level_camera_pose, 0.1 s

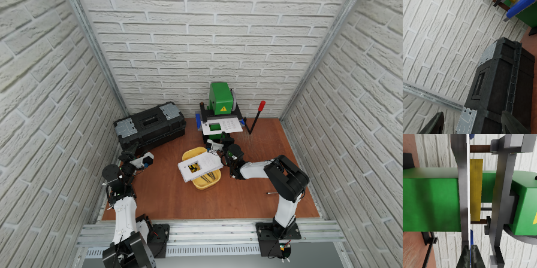R 143 712 562, -14 2 99, -1 -100 2, 2. L -263 642 412, 26 0 97, 47 87 -13, 59. Camera 900, 2 79 62, 100 -3 0
R536678391486502599499400502002 L434661353526500597547587487059

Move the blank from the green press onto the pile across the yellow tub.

R535676371482505598500400505000 L434661353526500597547587487060
